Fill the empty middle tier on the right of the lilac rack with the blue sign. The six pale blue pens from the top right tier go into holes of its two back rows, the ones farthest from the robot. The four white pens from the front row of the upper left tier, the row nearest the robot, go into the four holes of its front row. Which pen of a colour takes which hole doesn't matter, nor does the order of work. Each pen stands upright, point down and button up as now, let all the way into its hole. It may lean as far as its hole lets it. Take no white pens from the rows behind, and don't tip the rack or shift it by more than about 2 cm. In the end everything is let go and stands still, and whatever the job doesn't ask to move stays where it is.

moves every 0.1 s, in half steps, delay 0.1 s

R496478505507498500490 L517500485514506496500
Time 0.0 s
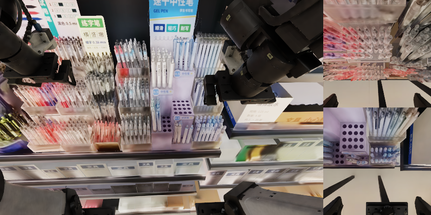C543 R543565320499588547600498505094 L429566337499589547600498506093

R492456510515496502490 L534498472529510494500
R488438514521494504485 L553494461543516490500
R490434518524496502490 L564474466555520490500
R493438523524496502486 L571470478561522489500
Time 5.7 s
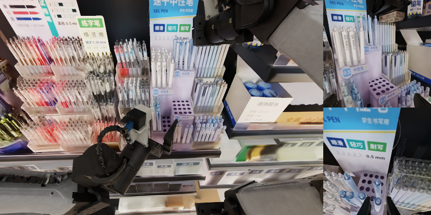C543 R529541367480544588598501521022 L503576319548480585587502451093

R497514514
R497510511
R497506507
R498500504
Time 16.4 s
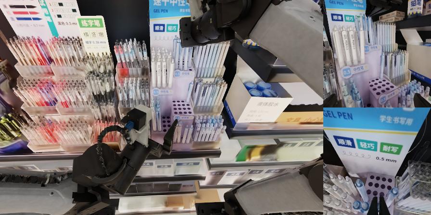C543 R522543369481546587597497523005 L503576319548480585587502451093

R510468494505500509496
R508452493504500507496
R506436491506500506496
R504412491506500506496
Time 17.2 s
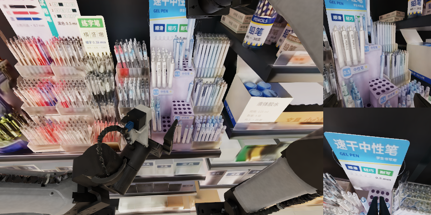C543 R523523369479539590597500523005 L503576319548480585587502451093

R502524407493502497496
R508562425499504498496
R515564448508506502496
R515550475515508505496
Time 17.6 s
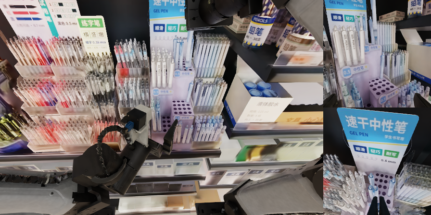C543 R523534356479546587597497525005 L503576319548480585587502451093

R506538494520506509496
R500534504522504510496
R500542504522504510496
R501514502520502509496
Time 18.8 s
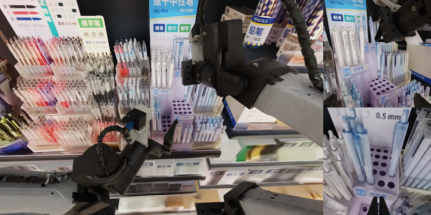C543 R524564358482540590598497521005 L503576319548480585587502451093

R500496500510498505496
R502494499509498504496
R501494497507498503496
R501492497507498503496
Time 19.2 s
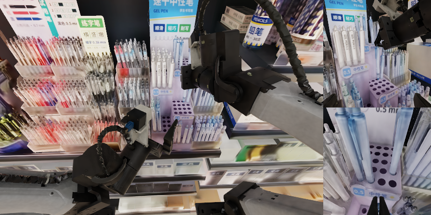C543 R524567359481539590598498521005 L503576319548480585587502451093

R500494496507498503496
R500498496507498503496
R500494496507498503496
R501488495505498501496
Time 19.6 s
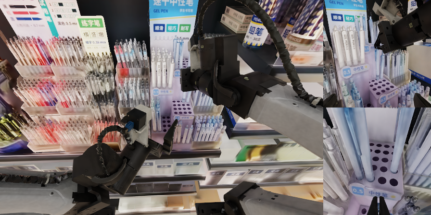C543 R524569359481538591598498521005 L503576319548480585587502451093

R501484495
R501484495
R501484495
R501482495
R501484495
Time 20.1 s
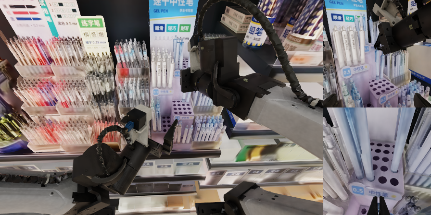C543 R524568359481537591598498522005 L503576319548480585587502451093

R501488497
R499494498
hold
hold
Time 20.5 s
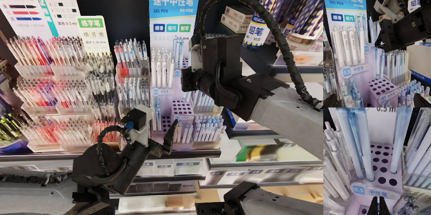C543 R524567358480536591598498522005 L503576319548480585587502451093

R499506503
R500516504499500503496
R500524507498500504496
R502534508495500503496
R500530507496500505496
R499526505495500503496
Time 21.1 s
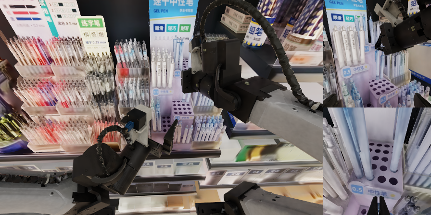C543 R525569359479536591597499523005 L503576319548480585587502451093

R498522504495500503514
R499516505497502502510
R499516505497502502508
R499518503
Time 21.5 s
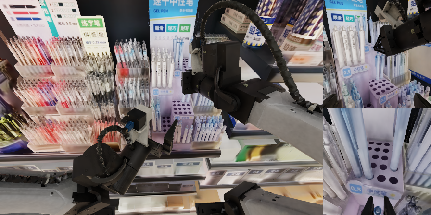C543 R525570359479536591597500523015 L503576319548480585587502451093

R499520503
R499518503
R500490500
R500464496
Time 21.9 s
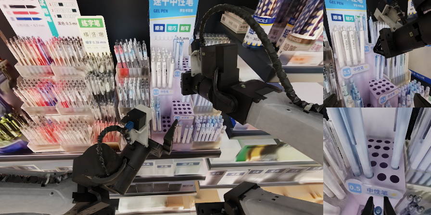C543 R525571360479537591597500522015 L503576319548480585587502451093

R496424493493500497500
R491386494490500495500
R489368493485500490500
R488380488478500487500
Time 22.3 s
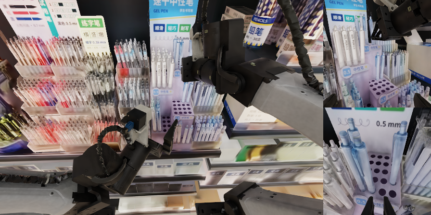C543 R523553361478536591597502523015 L503576319548480585587502451093

R493416485476502484500
R498442485476504484500
R500480500479504485500
R499496514483502487500
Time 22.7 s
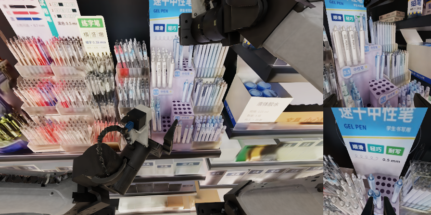C543 R520537363479540589597500523015 L503576319548480585587502451093

R504512514487502489500
R504526507490502492500
R507526500494500494500
R506522499
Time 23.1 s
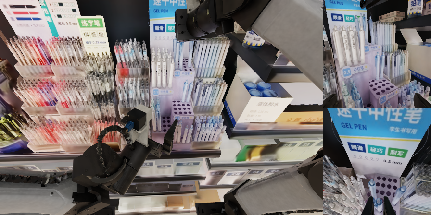C543 R518539366481546587597498523015 L503576319548480585587502451093

R504516500
R503504501
R502496499
R502490503505500501500
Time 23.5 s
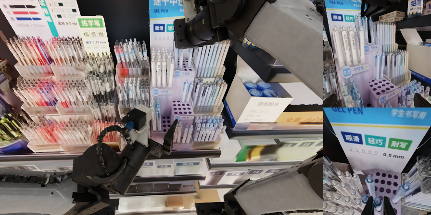C543 R519544367482549585597497522015 L503576319548480585587502451093

R501486506505500501500
R501488509505500501500
R499490510
R498492508
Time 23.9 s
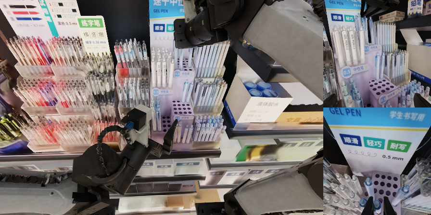C543 R519543368482548586598498521015 L503576319548480585587502451093

R499496505
R499494503
R500492500
R500492500
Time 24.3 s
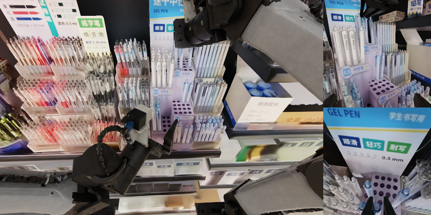C543 R519544369482547586598498521015 L503576319548480585587502451093

R500494500
R500492500
R500492500
R500492500
R500494500
R500494500
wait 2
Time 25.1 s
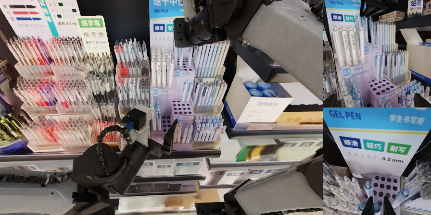C543 R519543369482547587598497522015 L503576319548480585587502451093

hold
hold
hold
R500502500500500500485
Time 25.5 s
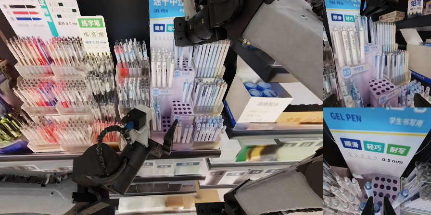C543 R519542369482546587598497522015 L503576319548480585587502451093

R500502500500500500485
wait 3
R501498497503500501496
R503494493504500502496
R506482494505500504496
R506472494506500506496
R508456493506500506496
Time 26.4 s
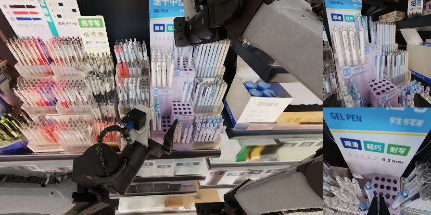C543 R519542369481546587598498522005 L503576319548480585587502451093

R506438491506500506496
R505418492505500504496
R503418493
R502442473495500499496
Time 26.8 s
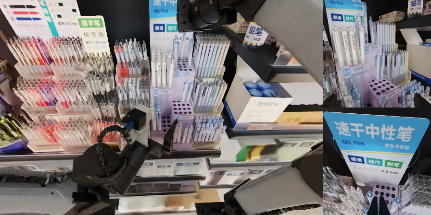C543 R519527369479539590597501522005 L503576319548480585587502451093

R502466450488500496496
R503512423487500494496
R499536414491502494496
R505576431495504496496
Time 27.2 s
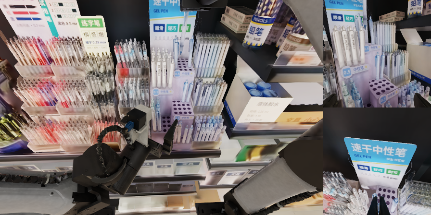C543 R518521363477539589597500524005 L503576319548480585587502451093

R514580454504508500496
R515562479512510504496
R508552498516508507496
R501548506518506510496
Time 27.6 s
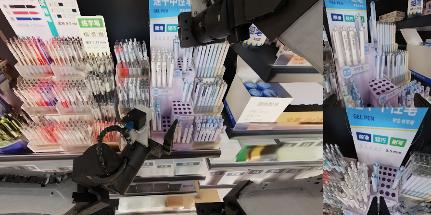C543 R519539354480543588597496524005 L503576319548480585587502451093

R501558506517506508496
R502530503517504508496
R503526510515504510496
R504528514515504510496
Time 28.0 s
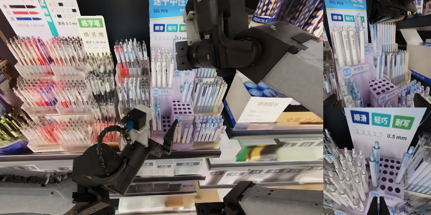C543 R519550355480540589597497523005 L503576319548480585587502451093

R507546515510502505496
R505536511508502505496
R502524508508500505496
R500516504510500505496
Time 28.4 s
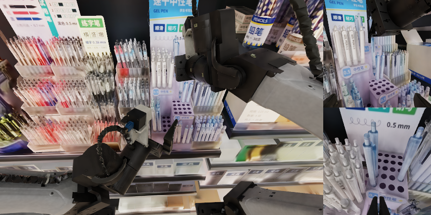C543 R519559357481539590597497522005 L503576319548480585587502451093

R501520502508500505496
R503520501507500503496
R503512501507500503496
R502506499505500504496
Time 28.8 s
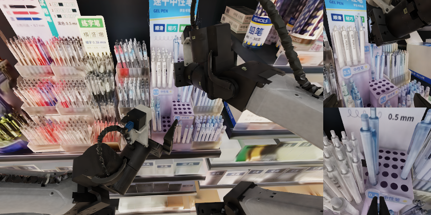C543 R519564358480538590597497522005 L503576319548480585587502451093

R503504498505500504496
R502506496
R504514495
R502514496
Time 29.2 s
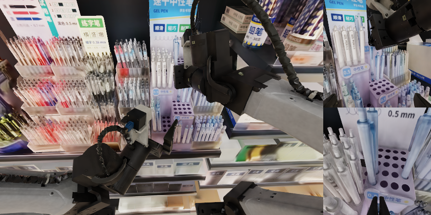C543 R519566359480537591597498522005 L503576319548480585587502451093

R502508496
R502500496
R504496495
R504498495
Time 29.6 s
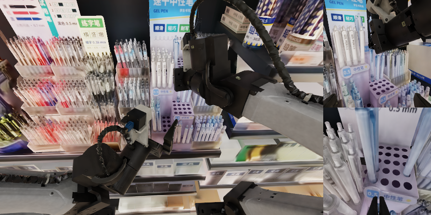C543 R519567359480537591597498522005 L503576319548480585587502451093

R503500493
R503500493
R503498493
R501498497
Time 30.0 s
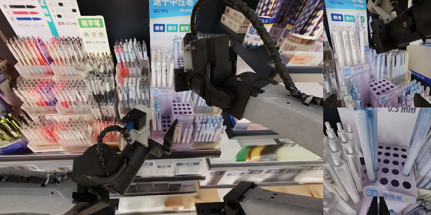C543 R520567358480536591598498522005 L503576319548480585587502451093

hold
hold
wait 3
R503512501
R504520502
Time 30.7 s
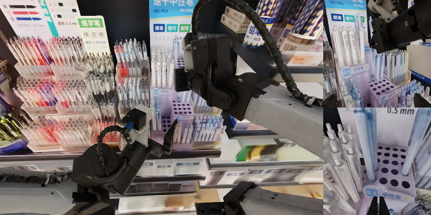C543 R520567358480535591598498522005 L503576319548480585587502451093

R505528504498500501496
R505522509498500504496
R504516507
R501512506
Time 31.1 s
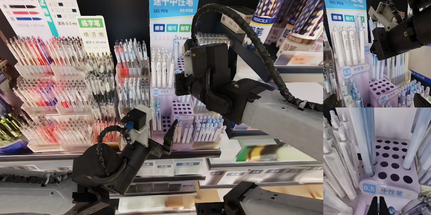C543 R520571359480537591597499522005 L503576319548480585587502451093

R500508504499500503514
R499504503499500503510
R499500503499500503508
hold
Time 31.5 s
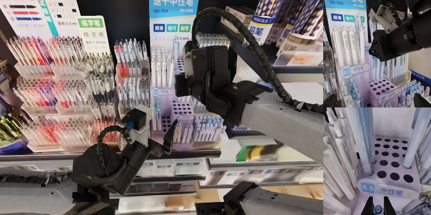C543 R520572359479536591597500522015 L503576319548480585587502451093

R502502503
R502502503
R502482499498500501507
R500460496497500499507
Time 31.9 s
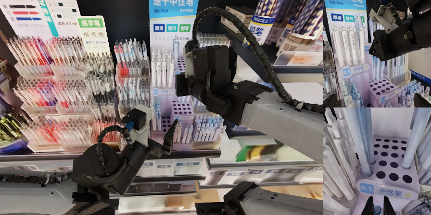C543 R521572359479536591597500522016 L503576319548480585587502451093

R494420494495500496500
R489386493493500492500
R486376492487502487500
R486390488481502481500
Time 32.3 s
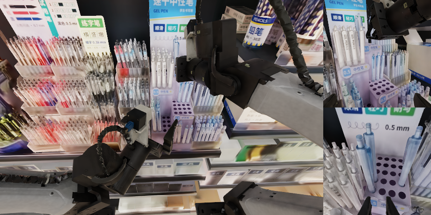C543 R518552360478534591597501523021 L503576319548480585587502451093

R491420489479504480500
R497444490479504480500
R499482505480504482500
R500502519483504484500
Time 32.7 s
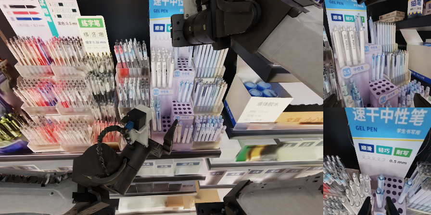C543 R515535361479537590597498524021 L503576319548480585587502451093

R501520518486504488500
R500528516489504490500
R504526514493502492500
R504522514497502495500
